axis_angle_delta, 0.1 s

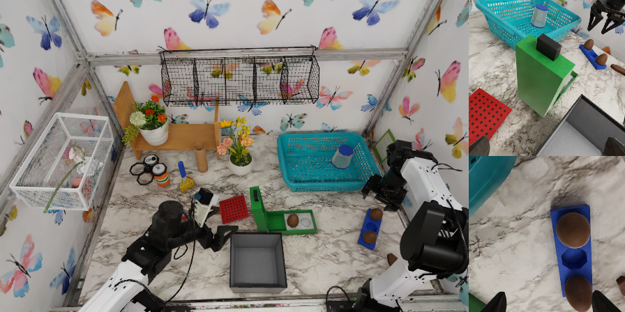R 304 -409 122, 7 -4 -100, -67 -74 -2, 65. L 214 91 203, 46 -81 -36, -78 -56 28, 91. Camera -132 63 886, 65 -1 -76, -2 -100 -1

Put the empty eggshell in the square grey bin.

right position: 0.0 -1.4 -0.7; rotation: 0.46 0.80 -0.38 3.7; gripper: 6.5
left position: -0.2 0.0 0.3; rotation: -0.32 -0.89 -0.32 0.7; gripper: 9.1
